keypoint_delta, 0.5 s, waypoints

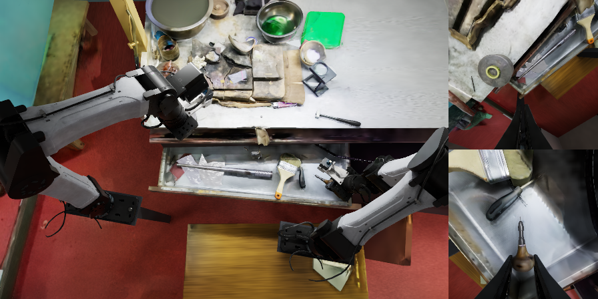R 382 938 166, -27 95 18, 64 4 77, 33. L -113 690 275, 8 100 5, 67 -2 -74, 7. Camera 792, 0 95 30, 100 0 0

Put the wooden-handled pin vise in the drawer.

R502526501509502507503498501 L484500512500499529479496514
